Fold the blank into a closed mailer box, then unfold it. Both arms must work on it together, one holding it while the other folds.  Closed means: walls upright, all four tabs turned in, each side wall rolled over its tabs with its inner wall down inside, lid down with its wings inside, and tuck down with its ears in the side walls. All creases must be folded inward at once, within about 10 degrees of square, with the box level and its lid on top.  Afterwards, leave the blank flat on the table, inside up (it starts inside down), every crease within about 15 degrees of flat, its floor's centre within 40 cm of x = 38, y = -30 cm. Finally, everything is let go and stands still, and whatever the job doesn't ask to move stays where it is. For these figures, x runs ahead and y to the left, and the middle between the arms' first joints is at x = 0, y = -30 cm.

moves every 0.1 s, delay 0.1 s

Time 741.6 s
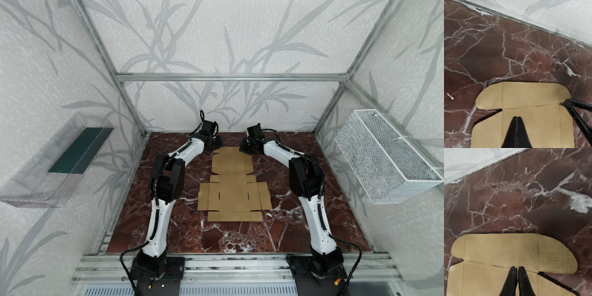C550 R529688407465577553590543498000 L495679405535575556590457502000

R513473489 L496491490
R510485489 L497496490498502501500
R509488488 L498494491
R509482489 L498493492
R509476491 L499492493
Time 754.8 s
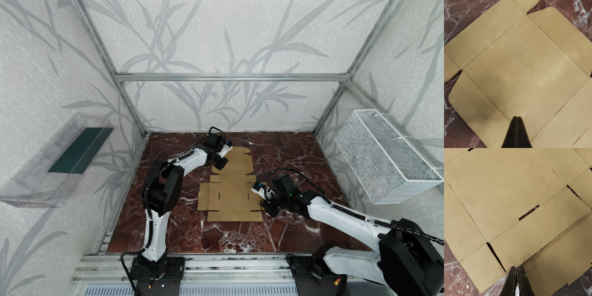C550 R544687322458587527559504580000 L502687379539585536572496431000

R500497509505502499500 L501524514506496501500
R500512507504501500500 L500524510505497501500
R500528506503501500500 L500517509505497501500
R500527504 L501506511506498501500
R498517506504501500500 L501504511506498501500
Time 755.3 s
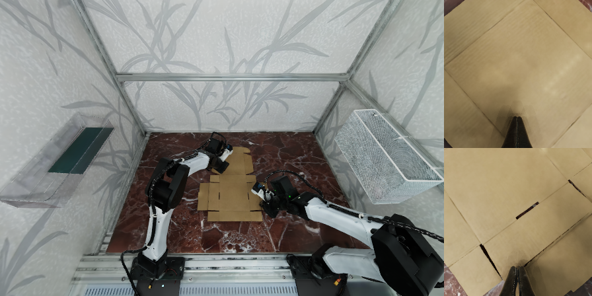C550 R545691322459587528560503580000 L503696379538585537573496432000

R495503512507500502500 L500507510505498501500
R496503511506501502500 L498513505503498503500
R498508507504500501500 L497518501500498504500
R501509503502501499500 L495521497498499505500
R504509500501501497500 L494523494497499505500
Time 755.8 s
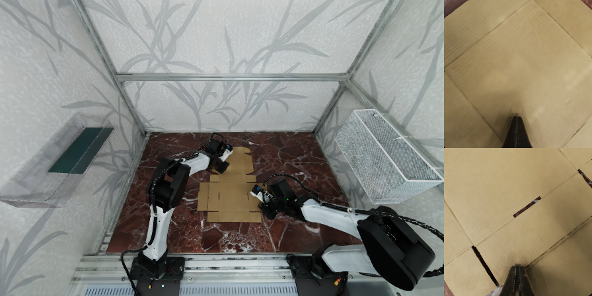C550 R545697323459586529560502580000 L503697380539584539573497432000

R507511497499501496500 L494523494497499505500
R509514494498501495500 L494523494496499505500
R509514494497501495500 L494522494497499505500
R509513494497501495500 L494522494497499505500
R509513494497501495500 L495522494497499505500
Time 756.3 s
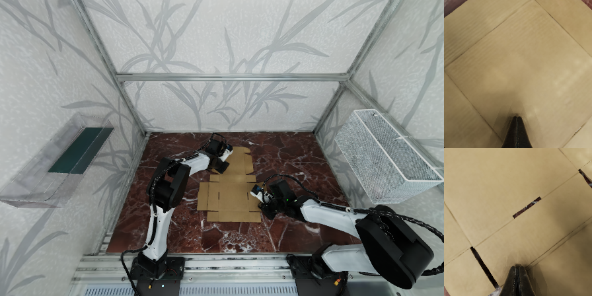C550 R544697323458586529560502580000 L503697381539584539573497432000

R509513494497501495500 L495522494496499505500
R505499498500501497500 L497504500500498503500
R500486503502500499500 L499486506504498502500
R500467503 L499467506504498502500
R500448505 L499448505503498502500
R509446512503500500523 L488444497504499501515
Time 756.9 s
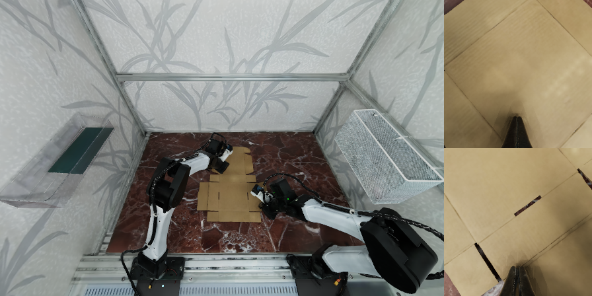C550 R545696322459587528560503580000 L503697380538584538573497432000

R522458513502500499523 L478444491507501500515
R534476511499499498516 L469455482506502500512
R525488503498497498500 L474474485504502501500
R520482505500494500523 L475482484503503502516
R519476509502493501523 L476482480504505501516
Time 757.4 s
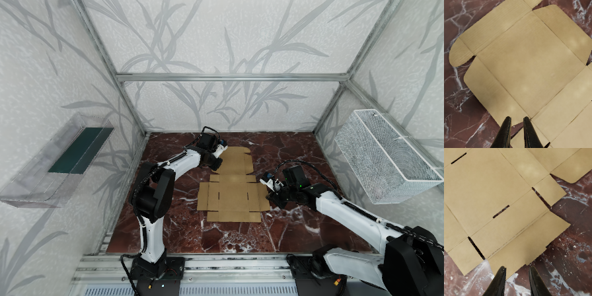C550 R553681329459586531563501578027 L495682375538584538573497432018

R525469516503494502512 L470477475504506501508
R518475512503494501500 L477474485506505500500
R516478508502493501523 L478472487507505500515
R518481507500493501523 L477477482505506500515
R525477512500494502512 L470479475503506501508
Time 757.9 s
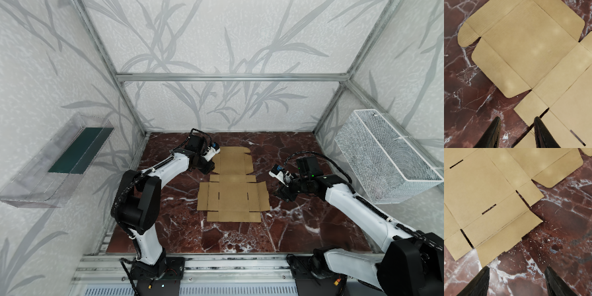C550 R562672334457584532561500579061 L485678366540584537570497429040

R518481510501495501500 L477481482504505501500
R516481508501493501524 L478479482505506501516
R518480507500493502524 L477481478504507501516
R525475512501494502512 L470481473503507501509
R519480509501495502500 L477482480504505501500
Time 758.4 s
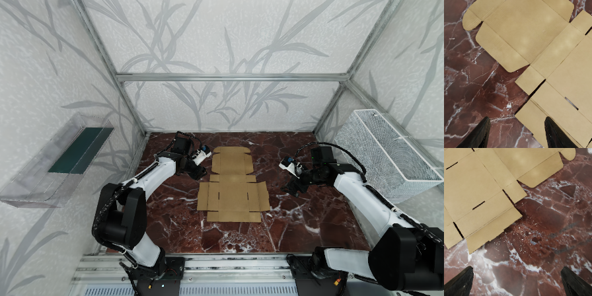C550 R573665340456584532560501580090 L474673358542584535567497426059

R505489500500494501500 L478482479503506501516
R497496495499494501500 L477484476503507501516
R495497495499495501500 L473484473502507501508
R496496498500497501500 L477486477502506501500
R496496499501497501500 L484487479502507501515
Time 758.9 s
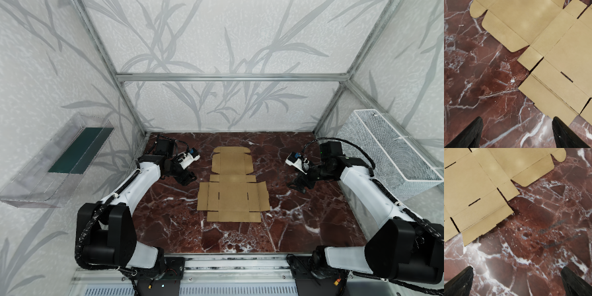C550 R577662342455584531558501581090 L462667350544583535565498424075

R497495500 L487490480502507501515
R496495500 L486491481502506501509
R497495500 L488490484502505501500
R497495500 L491491487502505501500
R497496500 L493493489502504501500
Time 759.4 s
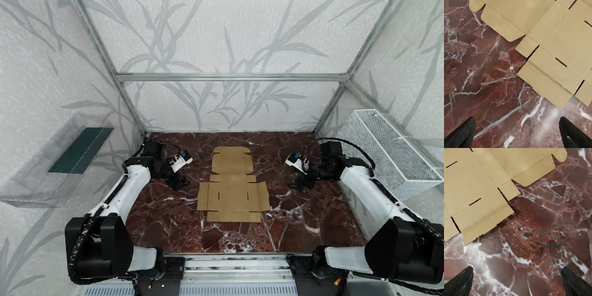C550 R577662342455584531558501582090 L456664344545583533561498421090

R497496500 L494492490502504501500
R497496500 L494491491503503501500
R497496500 L494491492503503500500
R497496500 L494491492503503500500
R497496500 L496493494503503501500
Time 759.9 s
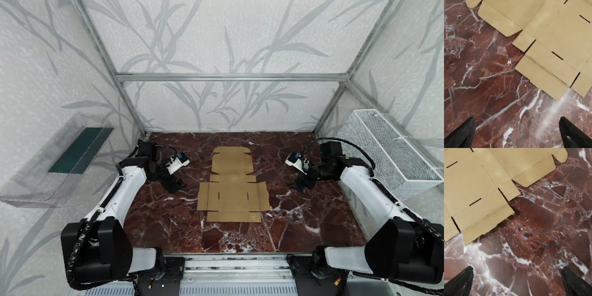C550 R577662341455584531557501582090 L453663341546583531560497420090

R498496501 L498494496503503501500
R498496501 L500494498503502501500
R499497501 L500494498503501501500
R499498501 L500494499503501501500
R499498501 L500494499503501501500
